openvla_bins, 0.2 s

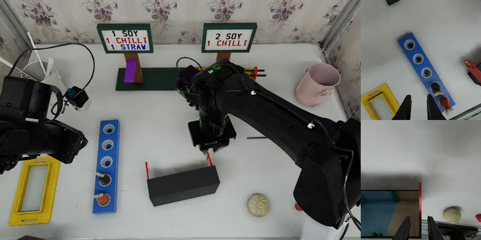R 76 77 650, 4 63 78, 98 -18 10, 21. L -240 49 589, 19 11 98, 90 38 -22, 20. Camera 717, 0 -49 -87

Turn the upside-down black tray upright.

129 136 136 128 128 128 67 128 128 128 128 128 128 62
